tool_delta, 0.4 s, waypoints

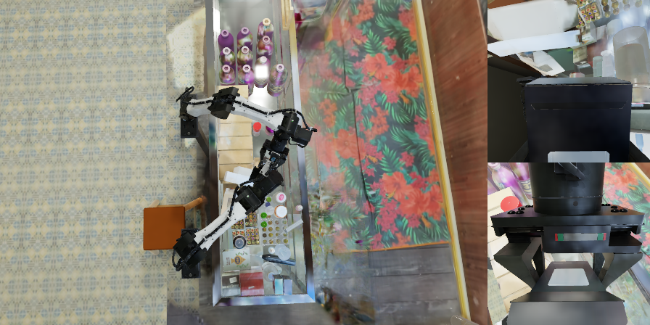R 101 1240 188, 27 73 63, 91 2 -41, 23. L 106 1293 206, -31 65 -69, 92 1 -40, 59. Camera 1454, 0 99 16, 100 0 0

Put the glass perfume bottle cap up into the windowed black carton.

R499500501500500500512 L499500500500499500498
